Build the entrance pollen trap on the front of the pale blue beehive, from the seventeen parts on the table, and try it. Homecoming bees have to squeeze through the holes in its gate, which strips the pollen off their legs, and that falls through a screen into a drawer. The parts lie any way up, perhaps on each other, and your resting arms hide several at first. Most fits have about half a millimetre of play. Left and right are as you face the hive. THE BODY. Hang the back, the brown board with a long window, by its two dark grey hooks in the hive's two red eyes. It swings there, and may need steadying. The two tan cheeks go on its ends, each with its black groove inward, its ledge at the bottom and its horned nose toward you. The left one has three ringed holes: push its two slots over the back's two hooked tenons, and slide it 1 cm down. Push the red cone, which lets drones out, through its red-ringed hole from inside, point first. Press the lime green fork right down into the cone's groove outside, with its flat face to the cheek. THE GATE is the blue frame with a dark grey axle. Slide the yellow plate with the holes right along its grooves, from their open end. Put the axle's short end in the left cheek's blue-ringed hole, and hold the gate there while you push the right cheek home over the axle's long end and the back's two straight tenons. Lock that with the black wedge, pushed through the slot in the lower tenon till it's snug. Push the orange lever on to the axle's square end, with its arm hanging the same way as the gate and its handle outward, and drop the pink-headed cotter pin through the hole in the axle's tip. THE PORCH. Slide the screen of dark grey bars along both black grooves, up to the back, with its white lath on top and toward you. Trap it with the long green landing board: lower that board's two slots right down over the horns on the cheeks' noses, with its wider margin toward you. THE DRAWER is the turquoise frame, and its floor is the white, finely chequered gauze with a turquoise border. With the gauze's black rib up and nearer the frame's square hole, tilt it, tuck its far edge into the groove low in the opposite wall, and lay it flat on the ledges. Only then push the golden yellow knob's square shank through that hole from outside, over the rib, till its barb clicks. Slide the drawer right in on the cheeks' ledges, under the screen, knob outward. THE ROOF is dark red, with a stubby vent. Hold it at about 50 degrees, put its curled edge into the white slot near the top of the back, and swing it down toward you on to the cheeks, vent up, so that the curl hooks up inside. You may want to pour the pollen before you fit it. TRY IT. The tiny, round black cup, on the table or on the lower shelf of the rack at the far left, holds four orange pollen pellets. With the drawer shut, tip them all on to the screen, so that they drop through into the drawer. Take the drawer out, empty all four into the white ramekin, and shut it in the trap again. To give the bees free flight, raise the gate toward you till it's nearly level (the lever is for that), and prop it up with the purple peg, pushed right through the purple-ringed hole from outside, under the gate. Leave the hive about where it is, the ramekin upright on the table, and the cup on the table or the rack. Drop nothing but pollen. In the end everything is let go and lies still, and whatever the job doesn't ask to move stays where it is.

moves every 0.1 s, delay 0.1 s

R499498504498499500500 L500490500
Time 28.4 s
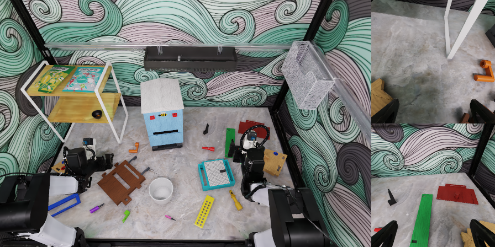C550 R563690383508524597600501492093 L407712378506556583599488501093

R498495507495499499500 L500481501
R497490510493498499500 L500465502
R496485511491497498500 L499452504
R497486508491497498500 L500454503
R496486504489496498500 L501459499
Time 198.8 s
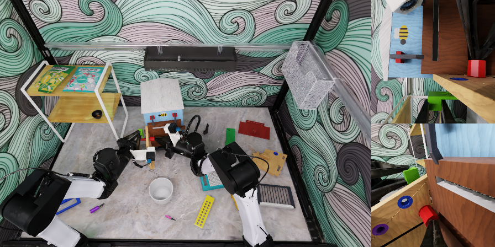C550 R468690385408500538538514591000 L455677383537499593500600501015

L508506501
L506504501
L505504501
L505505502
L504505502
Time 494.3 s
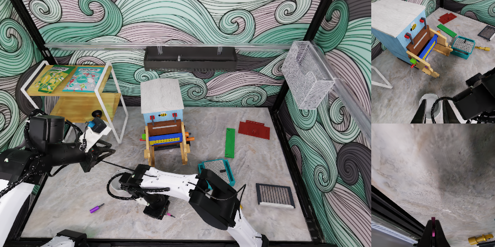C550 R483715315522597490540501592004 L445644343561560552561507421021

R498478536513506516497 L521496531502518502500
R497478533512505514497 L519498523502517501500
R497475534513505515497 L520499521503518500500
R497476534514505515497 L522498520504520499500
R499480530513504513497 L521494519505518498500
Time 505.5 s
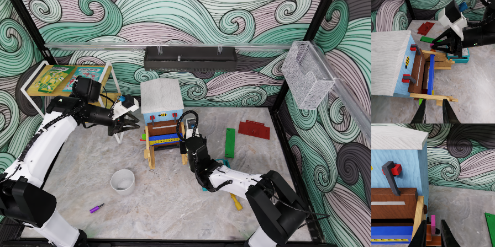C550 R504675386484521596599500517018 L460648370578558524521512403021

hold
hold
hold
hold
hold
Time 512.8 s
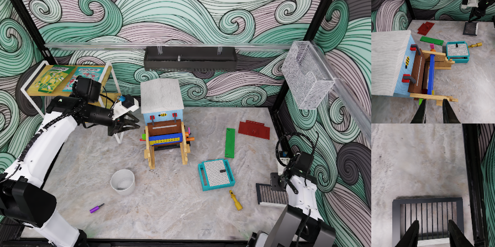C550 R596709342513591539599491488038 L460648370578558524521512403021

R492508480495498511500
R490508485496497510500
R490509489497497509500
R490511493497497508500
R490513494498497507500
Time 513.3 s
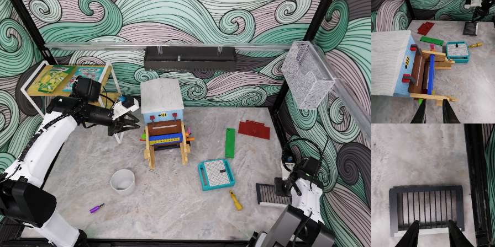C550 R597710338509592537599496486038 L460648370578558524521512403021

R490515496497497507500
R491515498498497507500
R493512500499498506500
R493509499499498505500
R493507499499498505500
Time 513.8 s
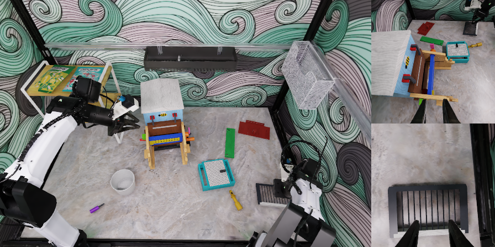C550 R596713338508593536599497487038 L460648370578558524521512403021

R493507499499498505500
R493507498499498506500
R493507498499498506500
R493506498499498505500
R494504498499498503500
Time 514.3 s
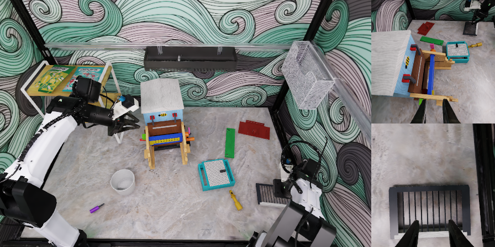C550 R596714338505593536599500487038 L460648370578558524521512403021

R496502498
R497502498
R498501498
R499501498
hold
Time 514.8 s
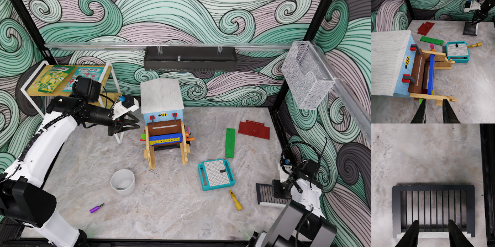C550 R595714338503593536599501489038 L460648370578558524521512403021

hold
hold
hold
R501506502
R502511505
R502516507
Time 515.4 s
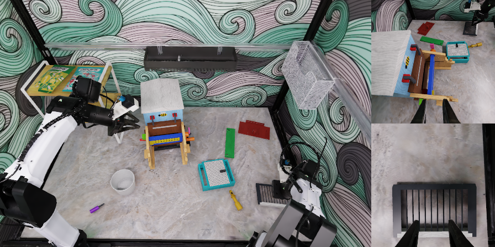C550 R594716337502594534599502489038 L460648370578558524521512403021

R504515510
R506510511503501498500
R506504511503501497500
R505501510503501497500
R503502509503501497500
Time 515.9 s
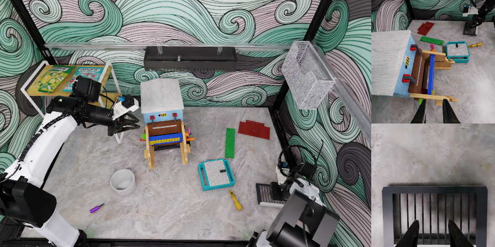C550 R595721338501594534599503489038 L460648370578558524521512403021

R503505508
R503507507
R504507508
R504505508
R503504508
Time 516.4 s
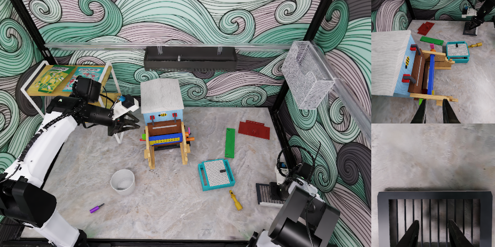C550 R595724339501594534599503489038 L460648370578558524521512403021

R503503508
R503502507
R504501505
R504499504
R503499504
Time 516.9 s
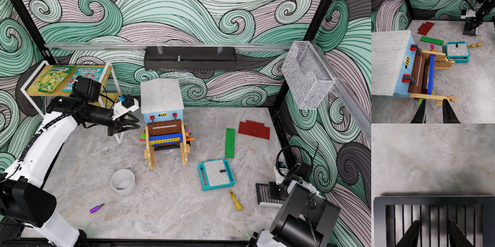C550 R595725340501594535599502489038 L460648370578558524521512403021

R503499503
R503499503
R503499503
R502499502
hold
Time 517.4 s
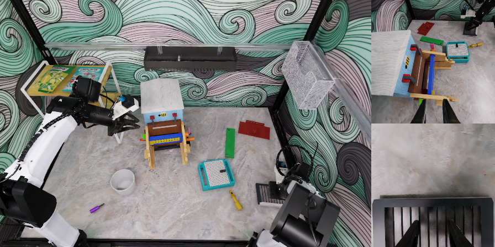C550 R595725341503593535599501488038 L460648370578558524521512403021

hold
hold
R500500500500500500462
R500500500500500500462
R500500500500500500466
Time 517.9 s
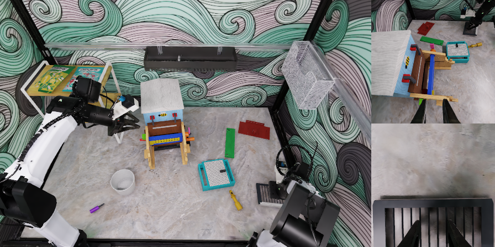C550 R595725341504593535599501488034 L460648370578558524521512403021

R500500500500500500466
R500500500500500500466
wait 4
R500495500
R500491500
R500480500
R500470501
R501467502
R501470502
R499482498
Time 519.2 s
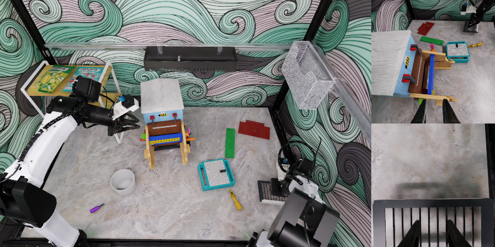C550 R596718342504593536599500488034 L460648370578558524521512403021

R498489497
R499492498
R501491501
R502490502
R502490503
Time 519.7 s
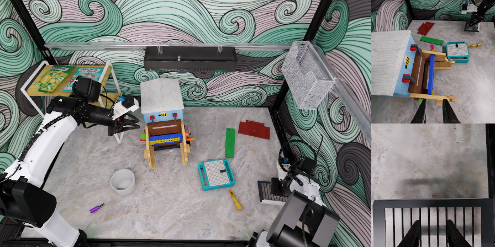C550 R595717340503594534599502488034 L460648370578558524521512403021

R502491503
R501494502
hold
hold
hold
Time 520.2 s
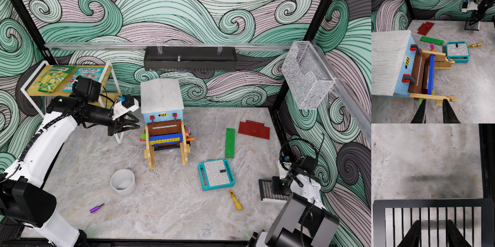C550 R595715341504594535599501488034 L460648370578558524521512403021

hold
hold
R498495509503502502490 L508503504502497502515
R495489518506505503490 L516506507503495503515
R490482529509508506490 L528508511505491503509
R485478535512511509490 L534504515508488502500
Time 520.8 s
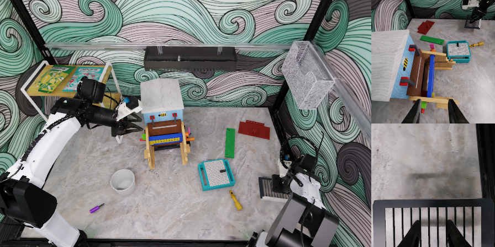C550 R595712345504593538599502485034 L465652371576560524521513403035

R486479533512512510490 L530497517510486501500
R484478533513512512490 L529488520512483497500
R483476535513513513490 L528483523513481494500
R483475535513511512490 L526482522513481492500
R481472536514511513490 L527479522513481489500
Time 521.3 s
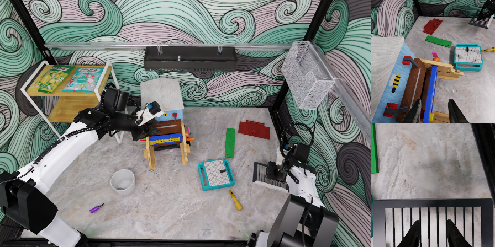C550 R588704356499587549595516473034 L480657374571559538533520408036

R479471535514511515490 L526476521513481487500
R479472533513510515490 L524473520513482486500
R477469533513510516490 L523468517513483483500
R475468532513510517490 L522466515513483481500
R475469531512509516490 L520467512512484481500
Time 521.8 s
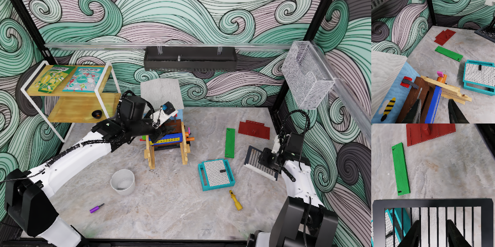C550 R580695366492580559587535465034 L491657377569548553549523416036

R474467529512508517490 L519464509511484480500
R473464529512507518490 L518461507511485478500
R473465528512507517490 L515462505510486478500
R471463527511506518490 L513463502509487478500
R469463525511505519490 L512462501508487477500
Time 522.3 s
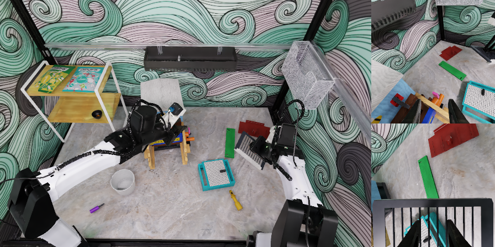C550 R569686374483573567575554461034 L500653377569533565563518424036

R471463523510505519490 L510463500508488477500
R469462522510504520490 L510465498507488476500
R468460520509504520490 L510467497506488475500
R469461519509503519490 L509469497506489476500
R467459517509502520490 L512475498506488476500
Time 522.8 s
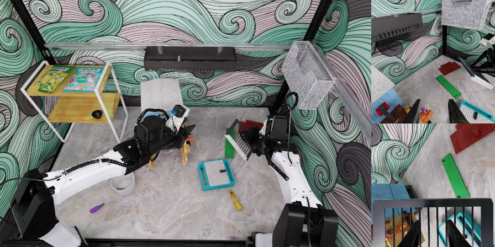C550 R557675380471564571559571460034 L507648373568517572572507431036

R466459516508502521490 L514483499505486477500
R468460514508501520490 L514490500504486479500
R467457513507501520490 L512493497503486478500
R466456511507500521490 L509492496503485477500
R467458510506500520490 L506490496503486477500
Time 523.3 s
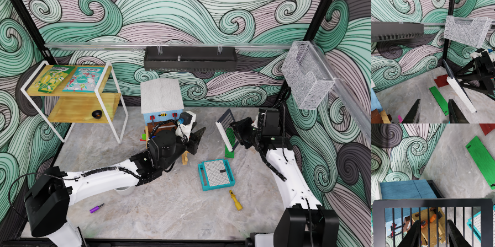C550 R544665383460555573540583460034 L516650370561504579579494439036

R471461508506499518490 L506493492502486476500
R476466507506500515490 L503495490501486475500
R481470506506499512490 L501496490500487477500
R488475506506499508490 L498496491500488479500
R493478506507499505490 L495495494500489481500
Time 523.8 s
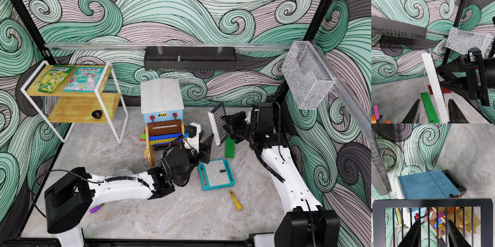C550 R536658383451548573525587458034 L522653364551493586583478448036

R496481507508499503490 L494495495500490483500
R497484506508499502490 L494498496500492485500
R497484506508499501490 L496497501500494488500
R497485506508499501490 L497496505500495491500
R497487505507499501490 L498495507500496493500
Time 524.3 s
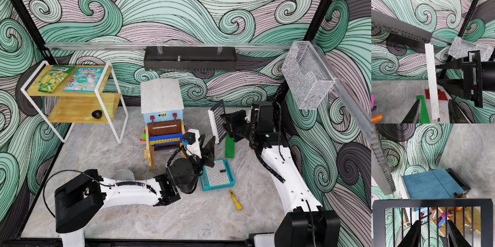C550 R535656384451546574523589460034 L522654362544488589583467455036

R498489504505499501490 L499492508501497494500
R499493502503499500490 L500488508501498494500
R500497501 L499487506501498494500
R500498500 L498488506501498494500
L498490506501498495500
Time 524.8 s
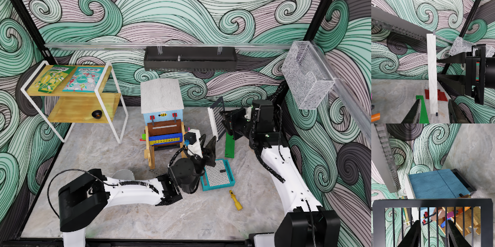C550 R535654385449542575522591464034 L523654363543488589583466456036

L497491505501498496500
L497491505501498496500
L497491505501498496500
L497491505501498496500
L497494504501498497500
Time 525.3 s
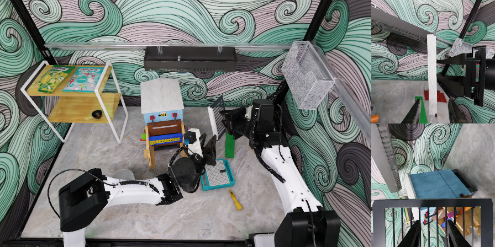C550 R535653385449542575522591465034 L523652364542487590582464456036

L498497502
hold
hold
hold
hold
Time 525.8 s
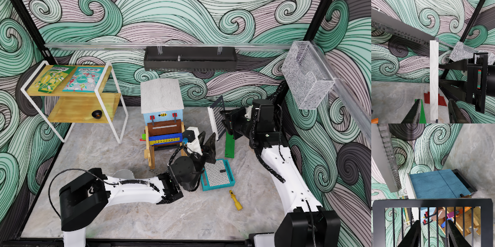C550 R535653385449542575523591465034 L523652365541485590582463457036

L501500502
L502499504
L503499508
L504499510500501500500
L505500510
L506502508
L508502507500503502500
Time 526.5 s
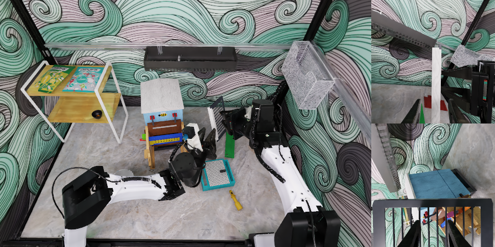C550 R535653385449542575523591464034 L523650368538483591582461458036

L508503506499503502500
L509504507499503503500
L509505507499503503500
L509505507499503503500
L509506507499503504500
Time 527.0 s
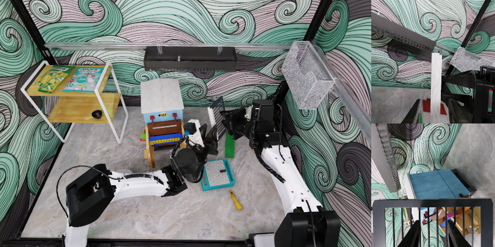C550 R535653385449542575523591464034 L524649372538482591582461458036

L509505507499503504500
L509504507499503504500
L508505505499503504500
L507506504498503504500
L506507502498503504500
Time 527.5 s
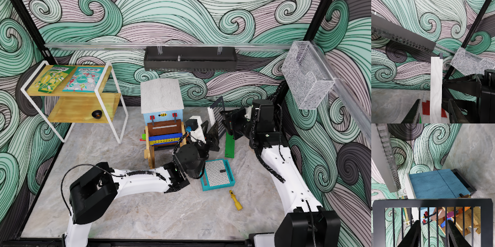C550 R535653385449542575523591464034 L525648374538482591582461458036

L506507501498503503500
L505507500499502503500
L505507499499502503500
L505506499499502503500
L504504499499502503500
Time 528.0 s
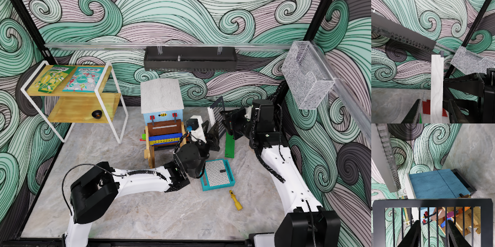C550 R535653385449542575523591464034 L526649375539483591582461458036

L504504499499502503500
L503503499
L502501499
hold
hold
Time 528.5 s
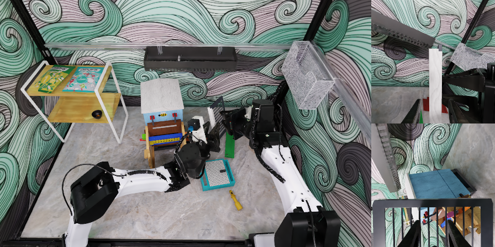C550 R535653385449542575523591464034 L527650375541485590582463457036

L500498500
L499498500
L499498500
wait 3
L499499500500500499464
L499499500500500499464
L499499500500500499484
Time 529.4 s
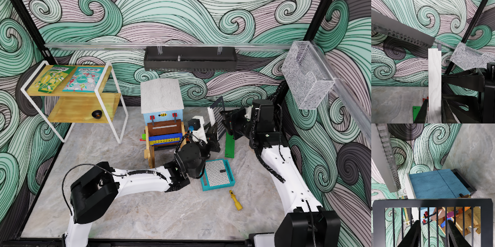C550 R535653385449542575523591464034 L527650375541485590582463456013

L499499500501500500487
L500499500501500500487
L500499500501500500487
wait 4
R500500500500500500514
R500501500500500500505
hold
hold
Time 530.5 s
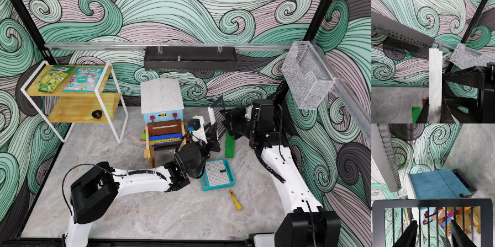C550 R535653385449542575523591465039 L527650375541484590582463456014

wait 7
R502500497
R504498495
R508495489
R510494485
R510496484
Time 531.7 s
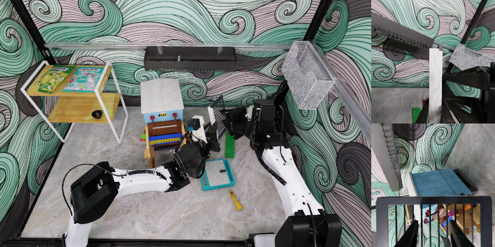C550 R536650383450540577523592467039 L527649375541484590582463456014

R510499485 L500502500
R506505489496499500500
R505507491496499500500
R504506491496499500500
R505505490497499500500
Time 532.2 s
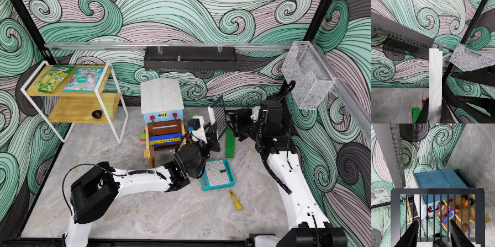C550 R538648380450540577522592467039 L527650375541484590582463456014

R506503489497499500500
R506503489497498500500
R504506491497498500500
R502507494497498500500
R501507495497499500500
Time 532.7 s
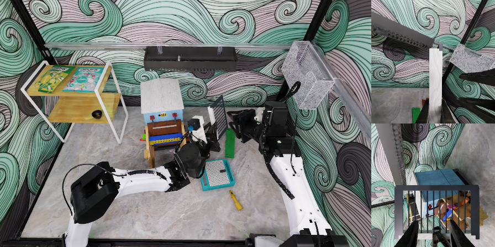C550 R540647377450540577523592467039 L527650375541484590582463456014

R501508496497499500500
R501508496497499500500
R501508497497499500500
R501507497497499500500
R501505498
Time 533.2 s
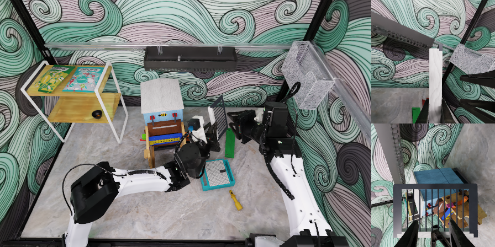C550 R540648377450541576523591466039 L527650375541484590582463456014

R500503499
R500502500
hold
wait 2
R503502499500500497500 L499502495501499504490
R506503498501499493500 L498504490502497507490
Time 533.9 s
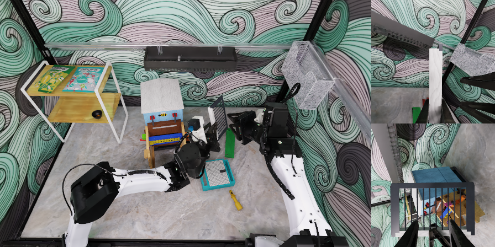C550 R540648376449542575523591465039 L527650375541485590582463456014

R512505494502498486500 L497507481505495514490
R516505492504498481500 L495504473508493518490
R519503489505497476500 L494499466510493521490
R521500487506496474500 L491491464512492521490
R522498485505495473500 L485484467513491520490
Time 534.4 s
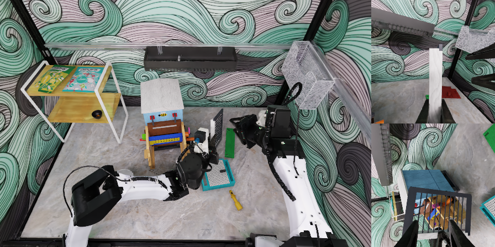C550 R545653373455550573542585468039 L527662366541493591590489459014

R522498485505494472500 L482480469514491519490
R521499484503493472500 L481483470513490519490
R520500482503492472500 L481485469513490520490
R520500481502491472500 L481488469512491521490
R520501479501491473500 L479489470512491521490
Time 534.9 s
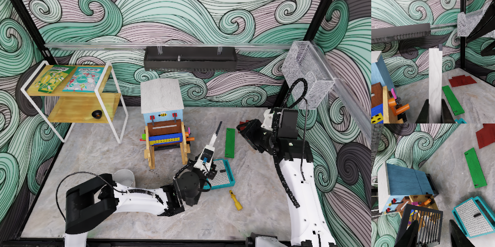C550 R552654366466561571571566477039 L522665353537493593590526466014

R520500478500490473500 L478489472511491521490
R519501477499489473500 L477489472511491521490
R519501476498488474500 L477493476510491521490
R518502474497488474500 L477497479509492521490
R517502473497487475500 L478502485508492521490
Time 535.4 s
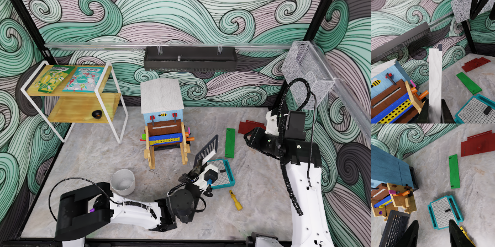C550 R558656359474570566589544487039 L516669345533493594581554475014

R516502472496487475500 L478506488507492521490
R516502471495486476500 L479508490506493520490
R516501471494485476500 L479510490506494520490
R515502470493485477500 L478511489506494521490
R514502469493484478500 L478511489506494522490
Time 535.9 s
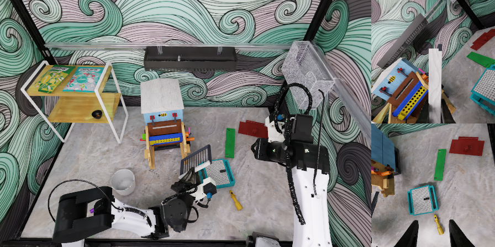C550 R564657349483579559598518503039 L508678342529497596560578484014

R512502472493486481500 L478511489506494522490
R510501475494489485500 L478512489506495523490
R506500483495493490500 L477513490505495522490
R504500489497496494500 L477513490505495522490
R503498494498499496500 L479511491505495521490
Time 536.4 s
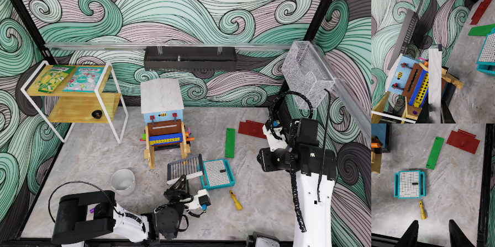C550 R566658342488584553598503518039 L499687338525500597530595492014

R503498496498500497500 L480510491505496520490
R503497497 L481509492504496518490
R502497497 L482510492504496517490
R502498498 L488506494503497512490
L489505495503497510490
